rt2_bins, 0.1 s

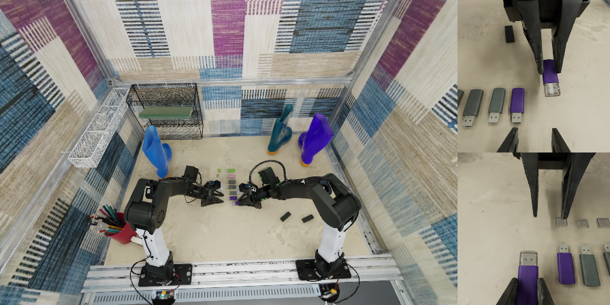R 276 -2 50, -6 84 -55, 100 4 -5, 18. L 297 87 55, -3 -87 -50, -100 3 3, 29. Camera -120 53 896, 64 -1 -77, -3 -100 -1

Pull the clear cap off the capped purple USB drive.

0 128 130 126 128 128 128 244 128 126 126 129 128 128 146
